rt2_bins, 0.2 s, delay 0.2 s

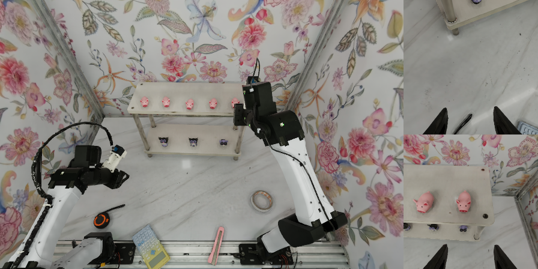R 370 -207 414, 83 1 -56, 1 -100 0, 53. L 249 267 177, 50 -25 -83, -43 -90 1, 55. Camera -125 -57 876, 64 0 -77, 0 -100 0

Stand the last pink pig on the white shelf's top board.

0 126 128 128 128 128 128 106 128 128 128 128 128 128 104
